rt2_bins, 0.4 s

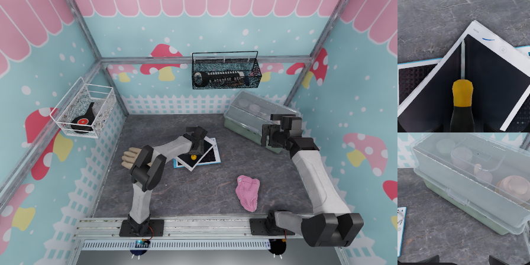R 332 -310 229, 74 -3 -67, -3 -100 1, 74. L 386 63 37, 53 1 -85, -2 -100 -2, 57. Camera -121 38 886, 62 0 -79, -1 -100 0

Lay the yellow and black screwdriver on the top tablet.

0 128 128 128 128 128 128 2 123 134 154 132 133 127 1
